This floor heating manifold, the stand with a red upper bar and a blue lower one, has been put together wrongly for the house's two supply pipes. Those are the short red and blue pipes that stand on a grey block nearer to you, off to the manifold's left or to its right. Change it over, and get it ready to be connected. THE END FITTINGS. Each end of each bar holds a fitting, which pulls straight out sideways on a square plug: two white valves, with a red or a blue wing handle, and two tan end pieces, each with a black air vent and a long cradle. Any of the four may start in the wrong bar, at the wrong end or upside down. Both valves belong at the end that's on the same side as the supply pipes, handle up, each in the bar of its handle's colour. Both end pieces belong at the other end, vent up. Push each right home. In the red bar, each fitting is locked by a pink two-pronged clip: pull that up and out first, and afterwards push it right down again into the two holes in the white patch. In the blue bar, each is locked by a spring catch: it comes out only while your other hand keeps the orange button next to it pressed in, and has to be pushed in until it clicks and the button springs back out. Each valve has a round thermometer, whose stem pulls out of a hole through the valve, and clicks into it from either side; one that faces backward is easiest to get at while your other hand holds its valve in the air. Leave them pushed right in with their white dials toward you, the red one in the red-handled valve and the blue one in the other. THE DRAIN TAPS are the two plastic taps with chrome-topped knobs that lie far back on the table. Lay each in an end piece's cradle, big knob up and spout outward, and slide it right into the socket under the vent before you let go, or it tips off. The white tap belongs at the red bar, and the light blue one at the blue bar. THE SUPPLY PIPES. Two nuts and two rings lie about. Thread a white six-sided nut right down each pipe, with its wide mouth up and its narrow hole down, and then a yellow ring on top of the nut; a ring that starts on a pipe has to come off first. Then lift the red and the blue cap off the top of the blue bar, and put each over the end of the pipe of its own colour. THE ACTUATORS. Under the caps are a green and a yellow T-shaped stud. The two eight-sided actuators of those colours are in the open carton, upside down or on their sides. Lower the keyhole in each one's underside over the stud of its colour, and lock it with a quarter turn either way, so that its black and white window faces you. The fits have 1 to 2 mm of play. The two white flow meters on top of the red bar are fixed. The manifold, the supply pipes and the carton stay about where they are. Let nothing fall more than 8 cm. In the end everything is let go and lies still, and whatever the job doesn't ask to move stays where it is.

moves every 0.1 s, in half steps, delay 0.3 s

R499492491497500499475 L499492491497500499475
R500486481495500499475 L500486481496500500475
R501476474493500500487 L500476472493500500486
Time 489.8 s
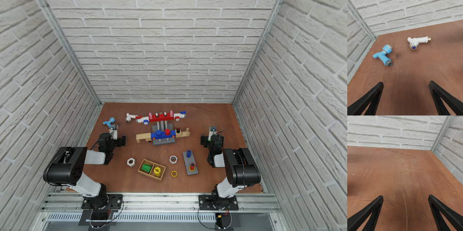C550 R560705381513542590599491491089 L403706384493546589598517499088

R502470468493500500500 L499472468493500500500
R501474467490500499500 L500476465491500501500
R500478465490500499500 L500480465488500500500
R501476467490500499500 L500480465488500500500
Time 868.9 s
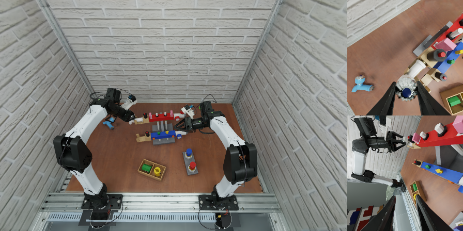C550 R501661364406535500532587536038 L434673395533585541579499439038

L475498497
L473498498
L475498497
L475498497
L477498497
L484498500
L494498501
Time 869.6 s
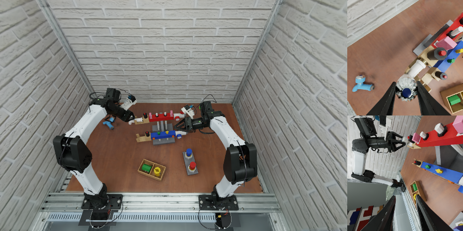C550 R501661364406535500532587536038 L433673394532586540579498439038

hold
hold
hold
hold
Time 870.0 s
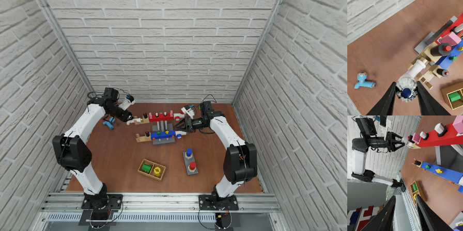C550 R501661364406535500532587536038 L431673394531587539579498439038

L507498503
L512498504
L518498506
L522498505501498497490
L520498502
L515500502
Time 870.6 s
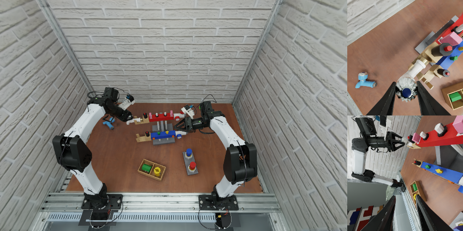C550 R501661364406535500532587536038 L431673395530587539579500439038

L511498503
L508498502
L508498502
L509498504
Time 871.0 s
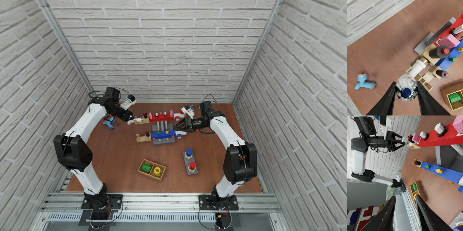C550 R501661364406535500532587536038 L432673395531587539579499439038

L508498502
L507498503
L502498503
hold
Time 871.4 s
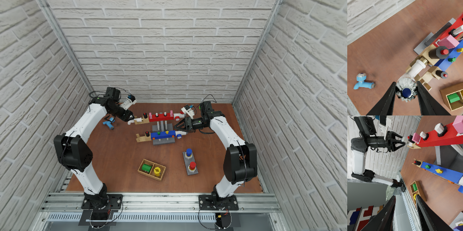C550 R501661364406535500532587536038 L433673394531587539580498440038

hold
hold
hold
hold
